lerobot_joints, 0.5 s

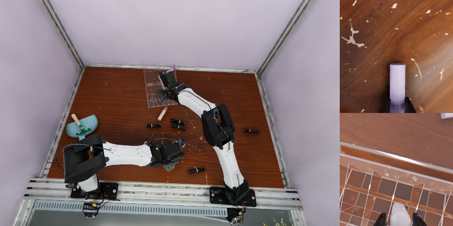R joints 36 133 110 -27 5 6, 509 20 65, 56 28 -78, 44 -90 -1, 29. L joints -69 101 54 -23 -10 -24, 157 -25 14, 29 -26 -92, -69 -73 -1, 16. Camera -107 -17 898, 51 0 -86, 4 -100 2
{"right_j1.pos": 36.0, "right_j2.pos": 133.2, "right_j3.pos": 109.6, "right_j4.pos": -26.8, "right_j5.pos": 4.6, "right_j6.pos": 6.1, "right_grip.pos": 31, "left_j1.pos": -69.3, "left_j2.pos": 100.9, "left_j3.pos": 54.1, "left_j4.pos": -23.1, "left_j5.pos": -10.0, "left_j6.pos": -23.9, "left_grip.pos": 17}

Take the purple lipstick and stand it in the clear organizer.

{"right_j1.pos": 34.5, "right_j2.pos": 131.1, "right_j3.pos": 122.1, "right_j4.pos": -52.1, "right_j5.pos": -11.3, "right_j6.pos": 5.8, "right_grip.pos": 32, "left_j1.pos": -64.1, "left_j2.pos": 88.6, "left_j3.pos": 42.5, "left_j4.pos": -8.3, "left_j5.pos": -15.1, "left_j6.pos": -27.3, "left_grip.pos": 12}
